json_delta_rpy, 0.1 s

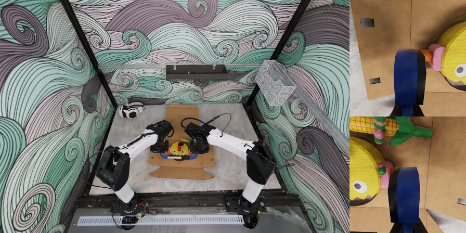R 262 -66 95, 11 4 -99, -4 -100 -5, 11. L 270 151 95, 11 0 -99, -2 -100 0, 10. Camera -128 62 890, 65 0 -76, -1 -100 -1

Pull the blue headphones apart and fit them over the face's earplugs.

{"right": {"position": {"x": 0.2, "y": -0.6, "z": -4.3}, "grip": 0.00}, "left": {"position": {"x": 0.5, "y": -0.8, "z": -3.6}, "grip": 0.00}}
